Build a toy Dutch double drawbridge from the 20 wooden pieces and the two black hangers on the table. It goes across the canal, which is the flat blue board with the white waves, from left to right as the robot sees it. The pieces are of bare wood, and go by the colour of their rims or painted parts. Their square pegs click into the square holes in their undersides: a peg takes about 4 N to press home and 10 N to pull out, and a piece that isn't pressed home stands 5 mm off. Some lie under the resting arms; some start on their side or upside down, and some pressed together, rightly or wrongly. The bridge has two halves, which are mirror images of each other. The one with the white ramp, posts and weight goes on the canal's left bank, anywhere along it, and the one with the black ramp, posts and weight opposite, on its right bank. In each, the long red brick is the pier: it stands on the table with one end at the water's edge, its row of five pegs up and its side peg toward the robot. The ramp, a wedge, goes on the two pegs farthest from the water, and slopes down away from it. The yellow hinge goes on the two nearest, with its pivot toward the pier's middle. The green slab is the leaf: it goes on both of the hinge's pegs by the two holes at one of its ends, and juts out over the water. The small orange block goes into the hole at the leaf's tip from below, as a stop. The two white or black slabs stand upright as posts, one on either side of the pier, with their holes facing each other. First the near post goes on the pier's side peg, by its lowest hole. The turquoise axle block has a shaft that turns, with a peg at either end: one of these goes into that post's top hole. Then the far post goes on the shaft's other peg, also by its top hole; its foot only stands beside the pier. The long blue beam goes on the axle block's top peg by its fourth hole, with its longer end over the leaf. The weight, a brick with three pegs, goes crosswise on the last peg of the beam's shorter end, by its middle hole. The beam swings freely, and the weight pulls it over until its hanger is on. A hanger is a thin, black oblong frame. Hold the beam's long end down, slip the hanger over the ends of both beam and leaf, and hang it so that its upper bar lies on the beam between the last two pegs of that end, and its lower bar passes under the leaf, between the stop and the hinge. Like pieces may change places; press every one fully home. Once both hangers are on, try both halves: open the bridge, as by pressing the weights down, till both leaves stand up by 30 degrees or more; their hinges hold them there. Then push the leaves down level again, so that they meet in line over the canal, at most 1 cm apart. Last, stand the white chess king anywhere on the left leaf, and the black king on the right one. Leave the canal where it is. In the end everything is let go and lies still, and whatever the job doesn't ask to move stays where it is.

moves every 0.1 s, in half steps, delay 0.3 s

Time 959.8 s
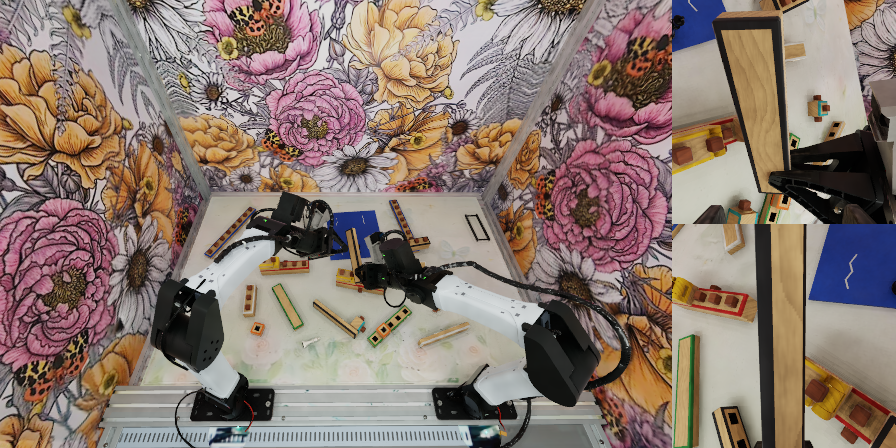C550 R520686358443566550582543537016 L507669366579559516561426471054

R482462504511496511490 L540526511497504489500
R482464504510496513490 L537514509500502492500
R483464506510496513490 L535516504499504493500
R483464506511496511490 L530520504496502496500
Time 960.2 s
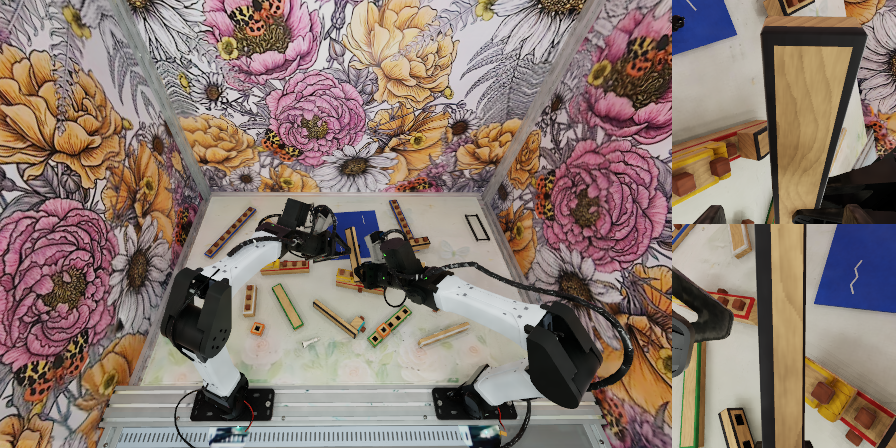C550 R519685358442564550581544538016 L510677369582556514558423474054

R483466506511498511490 L525524506
R483466506510498510490 L523524506
R484466504510498510490 L523524506
R486468506510498510490 L521522507
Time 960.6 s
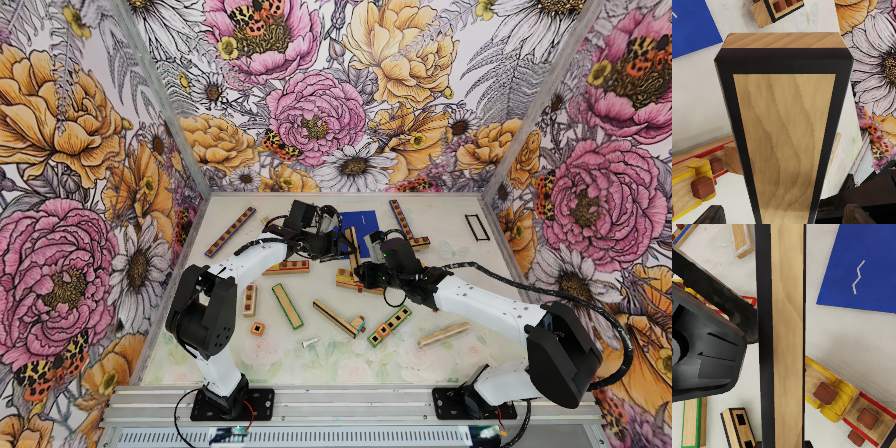C550 R519684358442564550581544538016 L515678369583554513556422473054

R486468506510498510490 L520522509
R486468506510498510490 L514520509
R486468506510498510490 L510518507
R486468506510498510490 L507514507
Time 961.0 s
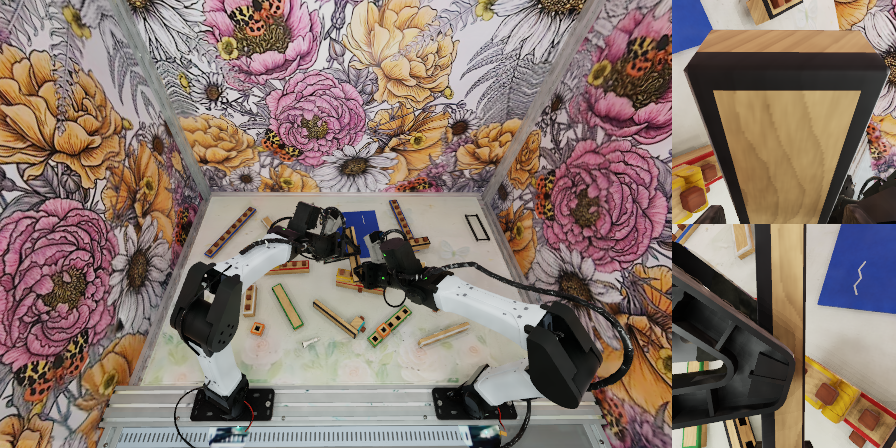C550 R518684358441564550581544539016 L517679369583554512555421473054

R487470504508498509490 L507514507
R489476503507498507490 L504516507
R493486501503498506490 L504516507
R494492503 L504516507
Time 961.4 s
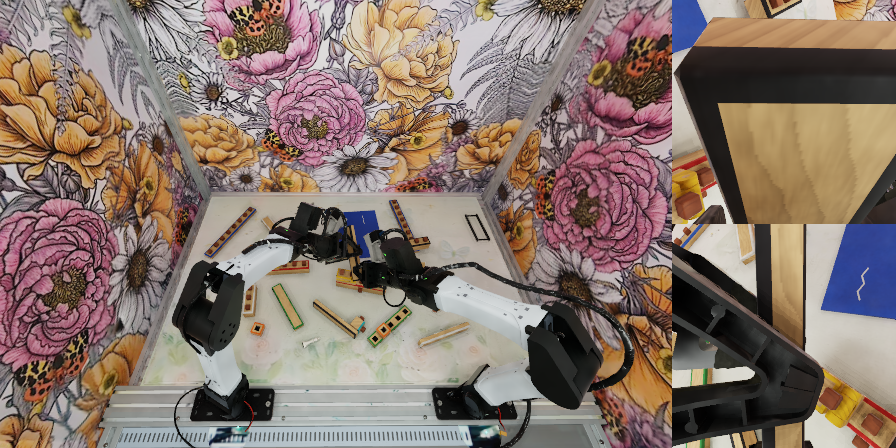C550 R518682358440561552580545540016 L518680369584553512555421473054

R496494501 L504516507
R497496503 L504516507
R499496501 L504514507
R497494503 L503508503
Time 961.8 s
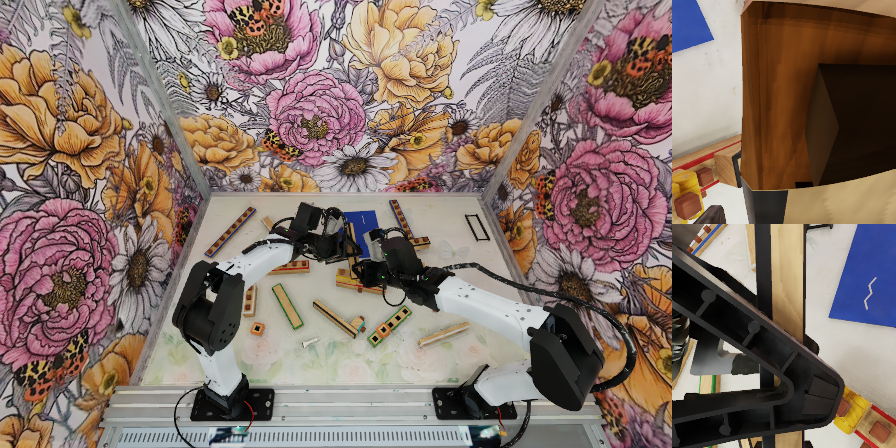C550 R517681358439559552579546541016 L518680369584553512554421473054

R497494503 L503506500
R497494503 L501506499
R497494503 L501506499
R497494503 L501506499
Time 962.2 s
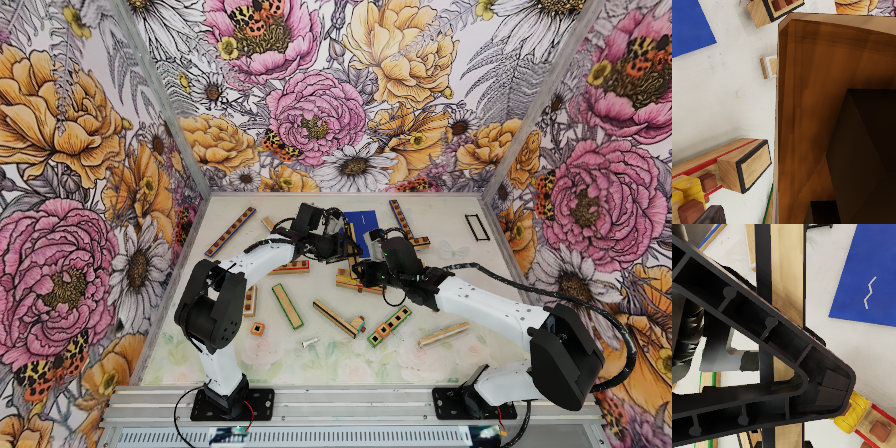C550 R517681358439560552579546541016 L519681370584553512555421473054

R497494503 L501506499
R497494503 L501506499
R496494501 L500506500
R496494501 L500506500
R496494501 L501506499
R496494501 L501506499
R494494500 L500506500
R494494500 L500506500
R496494501 L500506500
R496494501 L500506500
R496494501 L490484496504498507500
R496494501 L480462494510498513500
R496494501 L480462494510498513500
R496494501 L482462496511498509500
R497494503 L486464497511500503500
R499496504 L489464497510500501500
R500496506 L490464499510500499500
